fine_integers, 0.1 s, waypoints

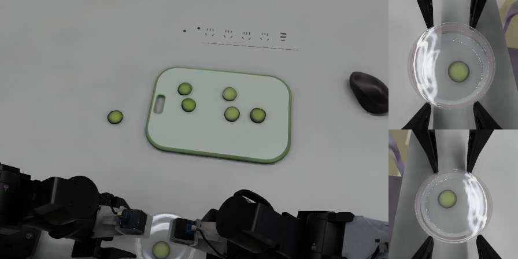R 23 -61 38, 1 68 -74, 100 0 2, 55. L 21 54 25, -1 -67 -74, -100 -1 2, 54. Camera -98 -79 723, 44 7 -89, 14 -99 -1
2278,-6100,3827,-17849,-18019,-7114,5470,2146,5430,2468,18019,-17723,6777,5387

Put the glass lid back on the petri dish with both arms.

2405,-4440,4157,-17050,-17266,-8000,5362,2321,4078,3787,17422,-17368,7544,5376
